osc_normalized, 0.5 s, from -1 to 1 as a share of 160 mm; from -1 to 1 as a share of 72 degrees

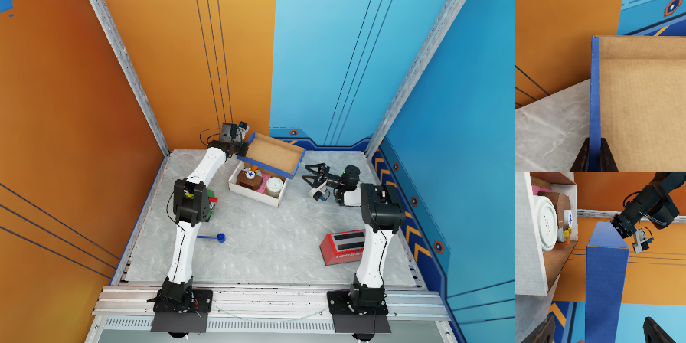R 479 -170 147, 38 93 1, -6 1 100, 74. L 622 115 170, 70 -34 -63, -43 -90 0, 9. Camera -123 40 882, 64 1 -77, 1 -100 0

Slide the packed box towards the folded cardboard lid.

[0.000, 0.015, -0.009, 0.001, -0.001, 0.003, -0.61, 0.000, 0.000, 0.000, 0.000, 0.000, 0.000, 1.00]
